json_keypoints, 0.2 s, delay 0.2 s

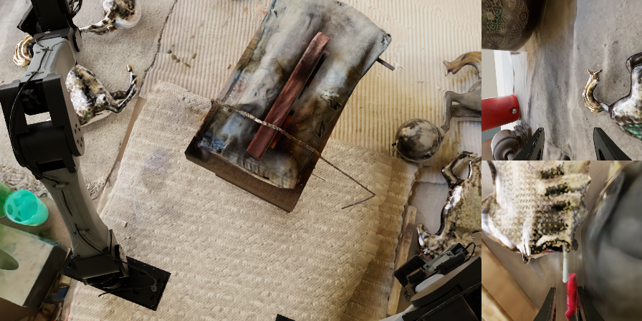R 228 -393 16, 27 -15 -95, -49 -87 0, 22. L 435 590 196, 28 74 -61, 2 -65 -76, 49. Camera 24 -43 1229, 25 9 -96, 35 -94 0
{"right": {"points": [195.4, -375.6, 130.5, 238.5, -375.1, 16.5, 218.0, -411.8, 16.4]}, "left": {"points": [401.1, 501.5, 269.7, 435.9, 567.4, 169.4, 434.5, 612.1, 222.4]}}

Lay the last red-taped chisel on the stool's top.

{"right": {"points": [200.7, -379.9, 131.4, 245.1, -381.0, 18.1, 225.2, -416.7, 18.0]}, "left": {"points": [400.9, 501.4, 269.9, 435.7, 567.0, 169.3, 434.3, 612.5, 223.1]}}
